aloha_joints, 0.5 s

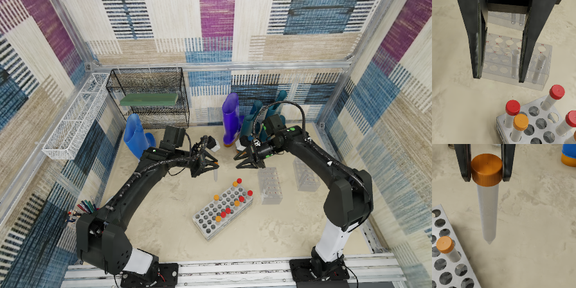R joints 20 104 93 -55 -58 -64, 330 -30 233, -11 86 -49, 99 12 0, 35. L joints -21 85 76 -40 47 38, 308 59 262, 16 -84 -51, -98 -20 3, 20. Camera -107 58 887, 63 -1 -78, -3 -100 -1
[-0.366, 1.477, 1.327, -0.695, 0.820, 0.668, 0.22, 0.349, 1.817, 1.625, -0.967, -1.007, -1.114, 0.37]

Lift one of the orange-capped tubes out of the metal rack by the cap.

[-0.366, 1.494, 1.364, -0.683, 0.820, 0.668, 0.18, 0.380, 1.891, 1.742, -1.060, -1.054, -1.171, 0.39]
